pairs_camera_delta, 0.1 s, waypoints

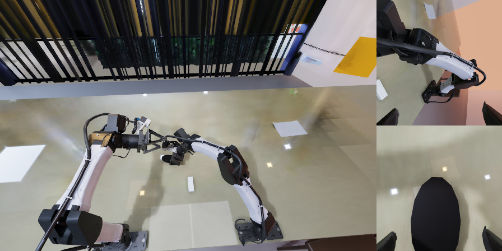R -98 199 925, -57 52 64, 14 -70 70, 91. L -122 74 630, 93 8 35, 35 -44 -83, 91. Camera 861, 0 -68 -74

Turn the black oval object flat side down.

R: position x=-3 y=+2 z=+4 rotation rx=+1.0 ry=+0.8 rz=+0.0 grip=+1 | L: position x=+0 y=+0 z=-1 rotation rx=-0.1 ry=+0.0 rz=+0.1 grip=+1
